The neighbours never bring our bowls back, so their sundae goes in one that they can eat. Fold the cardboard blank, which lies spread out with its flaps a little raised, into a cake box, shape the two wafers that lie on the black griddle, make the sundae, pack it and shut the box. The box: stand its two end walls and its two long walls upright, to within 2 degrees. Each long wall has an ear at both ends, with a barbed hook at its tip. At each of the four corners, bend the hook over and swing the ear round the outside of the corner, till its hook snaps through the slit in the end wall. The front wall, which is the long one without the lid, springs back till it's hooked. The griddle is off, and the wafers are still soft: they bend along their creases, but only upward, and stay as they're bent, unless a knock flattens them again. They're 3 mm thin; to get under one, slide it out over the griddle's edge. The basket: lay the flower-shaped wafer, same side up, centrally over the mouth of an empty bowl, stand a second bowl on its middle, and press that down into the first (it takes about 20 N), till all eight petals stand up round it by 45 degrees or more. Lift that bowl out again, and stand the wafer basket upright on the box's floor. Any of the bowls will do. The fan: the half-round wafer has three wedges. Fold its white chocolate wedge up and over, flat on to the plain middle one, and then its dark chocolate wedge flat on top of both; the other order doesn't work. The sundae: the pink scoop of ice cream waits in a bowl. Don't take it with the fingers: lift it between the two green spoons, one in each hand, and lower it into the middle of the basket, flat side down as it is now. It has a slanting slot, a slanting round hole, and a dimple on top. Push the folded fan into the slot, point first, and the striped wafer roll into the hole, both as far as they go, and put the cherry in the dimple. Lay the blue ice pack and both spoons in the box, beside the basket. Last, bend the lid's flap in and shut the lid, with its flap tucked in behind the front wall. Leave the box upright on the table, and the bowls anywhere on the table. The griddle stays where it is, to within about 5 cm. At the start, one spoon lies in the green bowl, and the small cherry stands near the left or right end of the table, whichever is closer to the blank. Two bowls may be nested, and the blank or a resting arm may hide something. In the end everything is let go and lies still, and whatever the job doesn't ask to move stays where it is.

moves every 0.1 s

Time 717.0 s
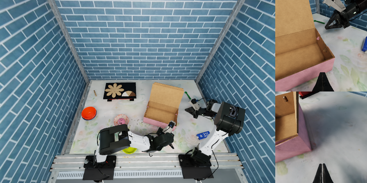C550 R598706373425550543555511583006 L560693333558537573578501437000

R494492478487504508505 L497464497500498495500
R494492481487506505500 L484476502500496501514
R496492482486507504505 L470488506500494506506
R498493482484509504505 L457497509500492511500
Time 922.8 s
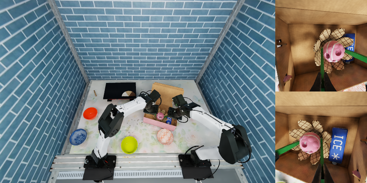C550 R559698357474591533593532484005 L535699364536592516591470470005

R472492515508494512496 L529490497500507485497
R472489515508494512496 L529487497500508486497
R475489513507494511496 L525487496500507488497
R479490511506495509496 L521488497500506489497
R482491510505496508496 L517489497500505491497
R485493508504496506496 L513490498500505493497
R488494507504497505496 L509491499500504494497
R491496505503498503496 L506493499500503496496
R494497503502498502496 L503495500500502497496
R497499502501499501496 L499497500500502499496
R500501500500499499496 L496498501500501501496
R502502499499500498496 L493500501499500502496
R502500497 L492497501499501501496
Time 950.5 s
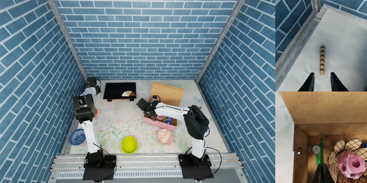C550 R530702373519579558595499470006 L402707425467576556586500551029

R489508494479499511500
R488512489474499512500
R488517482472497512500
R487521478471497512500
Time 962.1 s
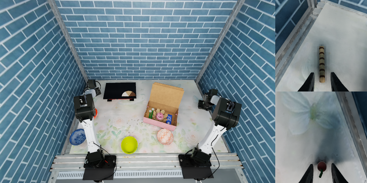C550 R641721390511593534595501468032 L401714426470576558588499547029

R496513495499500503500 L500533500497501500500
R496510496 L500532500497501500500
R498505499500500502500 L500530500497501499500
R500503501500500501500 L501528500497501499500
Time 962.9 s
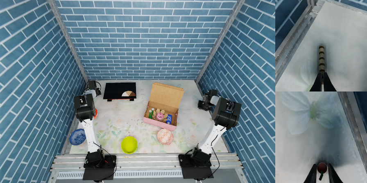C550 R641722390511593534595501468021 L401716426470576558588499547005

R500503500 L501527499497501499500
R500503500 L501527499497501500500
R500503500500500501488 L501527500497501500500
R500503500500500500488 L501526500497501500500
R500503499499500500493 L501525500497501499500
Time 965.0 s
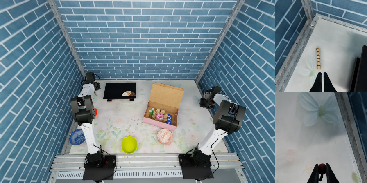C550 R638709387508593534596501473014 L406694424473576559591501541005

R465481480499484501500 L529486492494514502500
R465477479500483501500 L533487487493516502500
R465474477501483500500 L536486485492517503500
R462468477502481500500 L541486483492520503500
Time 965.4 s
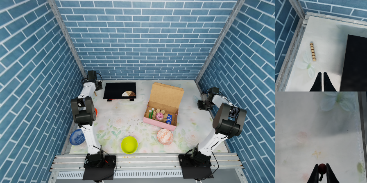C550 R629707380503595532599502486014 L414689421478579557596505529005

R460469476502479500500 L543491481491521503500
R462474476501481500500 L538497482491519503500
R461475474501480501500 L538497482491519503500
R460475473500480501500 L540494483492520503500
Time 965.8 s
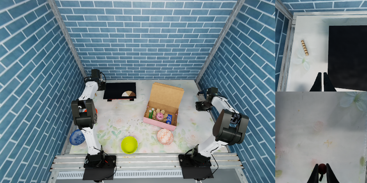C550 R618699373497595532600501506014 L426684415487582555599510509005

R463477474500481501500 L537493485493518503500
R461476472500481501500 L539491485494519503500
R460477470500480501500 L539490485495520503500
R463479471500482501500 L535490487495518503500
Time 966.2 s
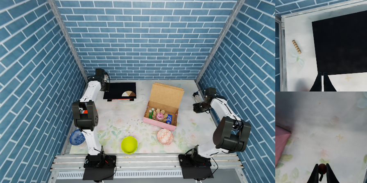C550 R609694366492595531597500523014 L437681410493585552599513491005

R462478470500481502500 L538488486495519503500
R461478468500480502500 L539487485495520503500
R463480469499482502500 L537486487496519502500
R466480471500482501500 L539484485496520502500
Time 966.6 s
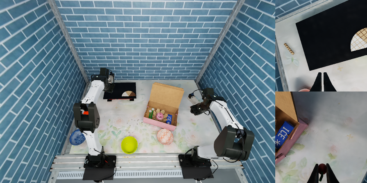C550 R599688359487595530592500540014 L447678405499588548595516473005

R469480474500483500500 L541484484496521503500
R475483479500486500500 L536487486496518502500
R483487484500491501500 L539490484495519502500
R491489489501495501500 L540492482494520503500
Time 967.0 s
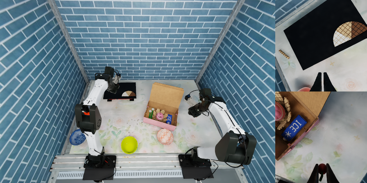C550 R594686355485595527587500550014 L457675401504589545589517458005

R494489493502497501500 L534494484495518502500
R494489494503497502500 L538498483494520502500
R494489495503497502500 L540502483492521503500
R494489495503498502500 L534502486493518502500
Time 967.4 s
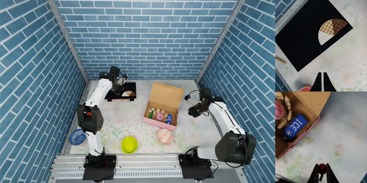C550 R594686354485595526586500551014 L468672395509591540578518440005

R494489495503498502500 L538504485493519502500
R494489495503498501500 L540512483491520503500
R494489495503498501500 L534514485491517503500
R494489495503498502500 L539515485491519503500
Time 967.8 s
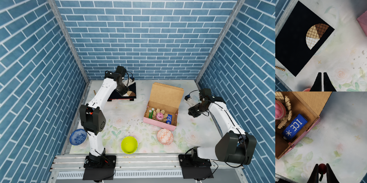C550 R594686354485595526586500551014 L479670390513593535566518427005

R494489495503498502500 L541517483491520503500
R494489495503498502500 L535516486492518503500
R494489495503498501500 L538517484491519503500
R494489495503498501500 L540518483491520503500
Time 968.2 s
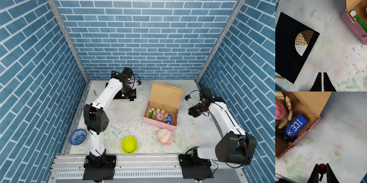C550 R594686354485595526586500551014 L489670385516594529552517416005

R495490496502498501500 L535518486492517503500
R495492497 L538521483491519503500
R495493497 L540522482491520503500
R495493498 L535521485492518502500
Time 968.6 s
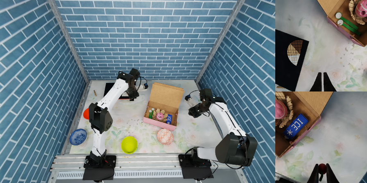C550 R594685353484595526586500551014 L499672380518596523535516408005

R495493499 L538524482491519503500
R495493499 L539525481491521503500
R495492499 L535523484492518503500
R495492499 L537528481491519503500
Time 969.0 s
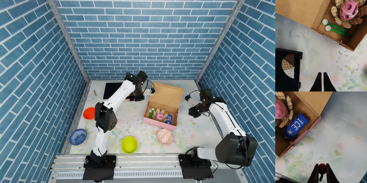C550 R594685353484595526586500551014 L509675375519597517518513403005

R495493499 L537530480491519503500
R495492499502498501500 L532528484492516503500
R495492499502498501500 L535532482491517503500
R495493499 L536534481491518503500
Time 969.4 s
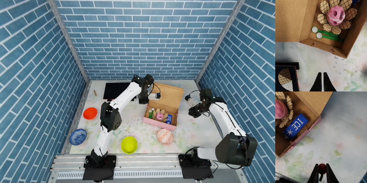C550 R594685353484595526586500551014 L518679371519598511502510401005

R495492499 L531532483492516503500
R495492499502498501500 L526538483491514503500
R495492499502499501500 L520539485491512504500
R495492499502499501500 L517540488492510503500
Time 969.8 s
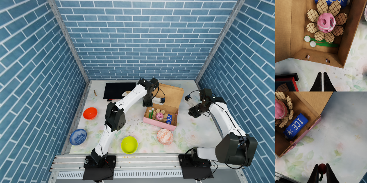C550 R594685353484595526586500551014 L524684367518598506490507401005

R495492499502498501500 L514536491492508503500
R495493499502498501500 L512532492493505503500
R495492499502499501500 L511528494493503503500
R495492499502499501500 L509527494494502502500
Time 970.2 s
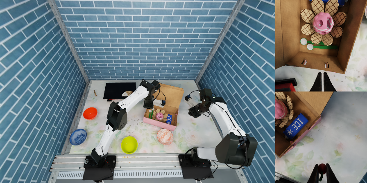C550 R594685353484595526586500551014 L526690367516599502486505401005

R495492499502499501500 L508526494495502501500
R495492499502498501500 L505527495495502502500
R495492499502498501500 L504526496495501502500
R496492499502499501500 L504522499496501502500
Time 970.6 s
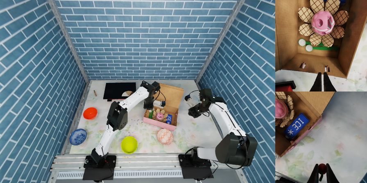C550 R593685353484595526586500551014 L526693367516599502486504401005

R497493500 L503523500496501502500
R497493500503499501500 L501524499495501503500
R497493500503499501500 L502527498495501503500
R497493500503499501500 L502528496495501503500
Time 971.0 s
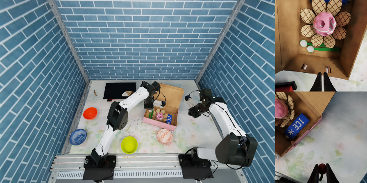C550 R593685353484595526586500551014 L526693367517599503486505401005

R497493500 L501528496495501503500
R497494500 L501525496495501503500
R498495500 L502520497495501503500
R498496500 L503518497496501503500
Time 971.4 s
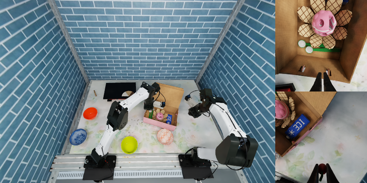C550 R593684353484595527586500551014 L526696367516599502486504401005

R498496500 L502518497495501503500
R498496500 L502518497495501503500
R498496500 L502518497495501503500
R498496500 L502518496495501503500
R498496500 L502519496495501503500
R498496500 L501517496495501503500
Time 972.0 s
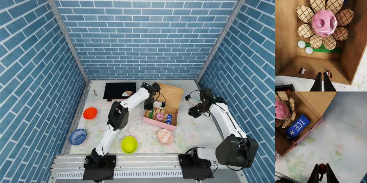C550 R593684353483595528586500552014 L527697367515599501485504401005

R499497501 L501514496496501502500
L501512496496501502500
L501512496496501502500
L501512496496501502500
L501512496497501502500
L501512496497501502500
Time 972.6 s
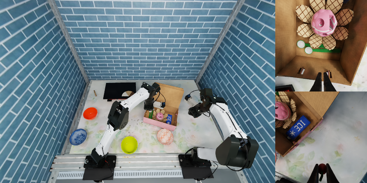C550 R592683353483594528585500552014 L526697367515599501485503401005

L501512496497501502500
L501512496497501502500
L501512496497501502500
L501512497497501502500
L500511497497501501500
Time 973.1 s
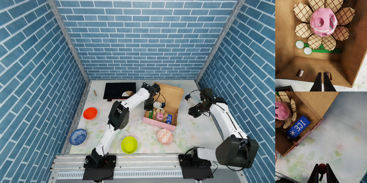C550 R592683353483594528585500552014 L526698367514599500485502401005

L500506498
L501502498
L501501498
L501501497
L499487499499500498500
L496472500500500497500
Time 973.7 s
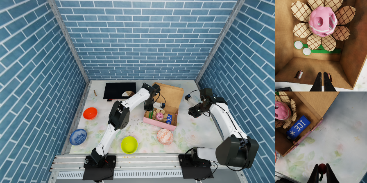C550 R592683353483594528585500552014 L526699367513599499485501401005

L494462500501499496500
L490456501502499495500
L476463505502492496500
L466464510503486497500
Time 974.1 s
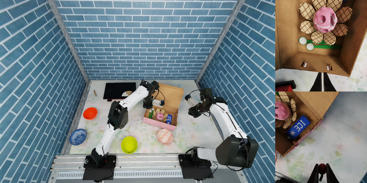C550 R592683353483594528585500552014 L525694369515599500486502401005

L466466510504484496500
L464468513505481497505
L463472514506479497505
L468476514506481497500
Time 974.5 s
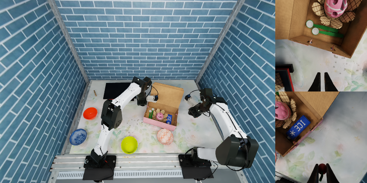C550 R592683353483594528585500552014 L512687372515599504505503400008

L465476517507479497500
L463475520508478496500
L470477517508482496500
L467477518509480496500
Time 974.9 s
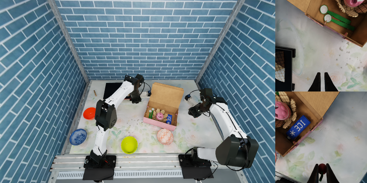C550 R592683353483594528585500552014 L501685377515598510524506403008

L466478519509479496500
L471480516508482496500
L467479519509480496506
L464480519510479496506
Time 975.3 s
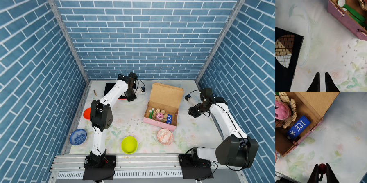C550 R592683353483594528585500552014 L493684382514598515538509408011

L470481516509482497500
L467481518510480496500
L465481520511479496500
L470483516510482496500
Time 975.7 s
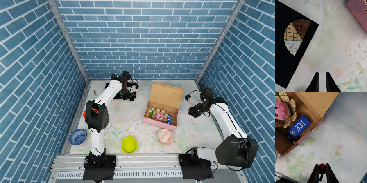C550 R592683353483594528585500552014 L483683386512597521555511417014

L466482519510480496505
L465482521511479496505
L471483518510482497500
L466484519511480497500
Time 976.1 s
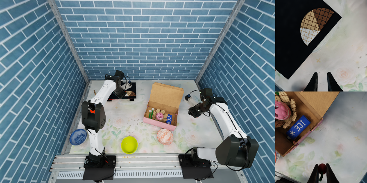C550 R592683353483594528585500552014 L471683391509596527571513430018

L464484520512479496500
L469484517511482497500
L465484520512480497505
L465485522513479497505
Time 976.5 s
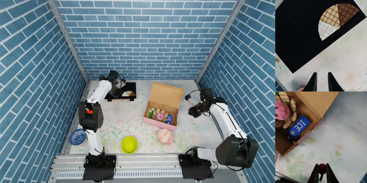C550 R592683353483594528585500552014 L461684396506594533582514445021

L470486518512482497500
L466490520511481497500
L465493522510480497500
L468495521510481497500
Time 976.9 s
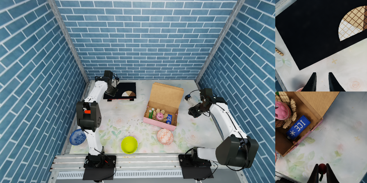C550 R592683353483594528585500552014 L451685401502592538591515461023

L464499521510479497505
L462504522510478497505
L467503520509481498500
L464505523509480498500
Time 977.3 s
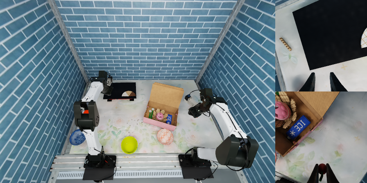C550 R592683353483594528585500552014 L442687404497590543596514477027

L462508524509479498500
L467508521508482498500
L463510521509480498500
L461510521510479498500
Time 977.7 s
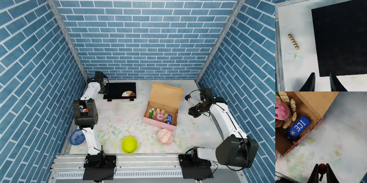C550 R592683353483594528585500552014 L432690409492588546599512494027

L465508520510481498500
L462510522510480498500
L460510524511479498500
L465507522511481499500
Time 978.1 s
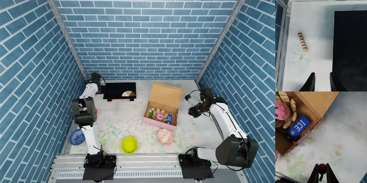C550 R592683353483594528585500552014 L421696414485586549599509514027

L462507524512480499500
L460506526513480499500
L465504524513483500500
L462505525513482500500
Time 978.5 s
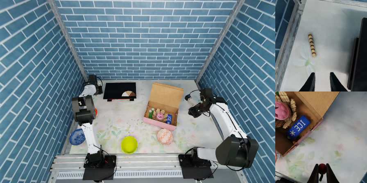C550 R592683353483594528585500552014 L411702418479584551595505530027

L462502526514482500500
L465499526514483500500
L471503521512486501500
L478503515509489501500
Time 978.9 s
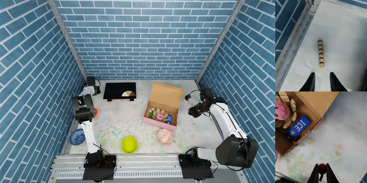C550 R592683353483594528585500552014 L404707422474581552591502542027

L484503513508492502500
L486504510506494502500
L487505508506494502500
L488504506505495501500
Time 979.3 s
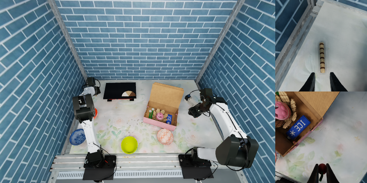C550 R592683353483594528585500552014 L402710424472580554589501545027

L490504506505496502500
L493504507505497502500
L496505508505498502500
L497506508504499502500
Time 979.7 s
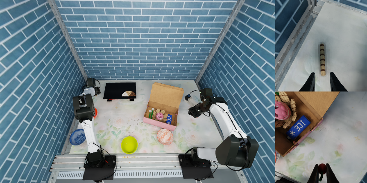C550 R592683353483594528585500552014 L402711425472579555589500546027

L497503507504499502500
L497501506504499502500
L497499505504498502500
L497498505503498502500
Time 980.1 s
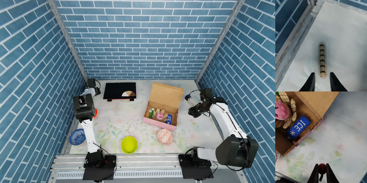C550 R592683353483594528585500552014 L402712425472578555589500546027

L497498505503498502500
L496498505503498502500
L495498505503498502500
L495498505503498502500
L496498505503498502500
L496498505503498502500
L496498505503498502500
L496498505503498502500
L496498505503498502500
L496498504503498501500
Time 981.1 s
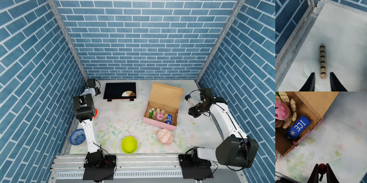C550 R592683353483594528585500552014 L401712425471578556589500546027

L497499503
L498499501
hold
hold
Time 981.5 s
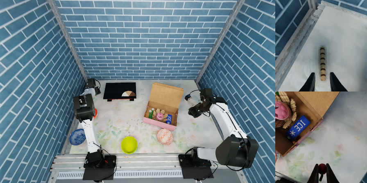C550 R592683353483594528585500552014 L401712426470576557588500547027

hold
hold
hold
hold
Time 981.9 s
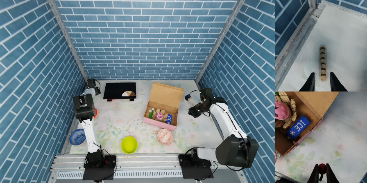C550 R592683353483594528585500552014 L401712426470576557588500547027

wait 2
L500504501
L501508502
L501512502
L501516502
L501517501
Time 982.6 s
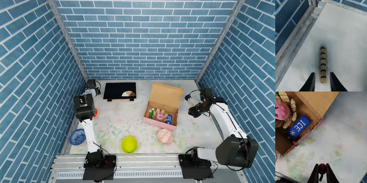C550 R592683353483594528585500552014 L401715426470576557588500547027

L501515502
L501509502
L501506503
L501504502
